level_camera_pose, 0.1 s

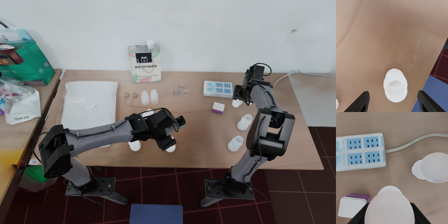R 366 789 557, 11 88 47, 97 0 -23, 53. L 2 777 328, 43 87 22, 45 1 -89, 70. Camera 914, -1 86 51, 100 1 0
R592697389511588547597500477053 L501694332543587522545501411070

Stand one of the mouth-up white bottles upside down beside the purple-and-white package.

R592697389511588547597500477048 L501695332543587522545500411069
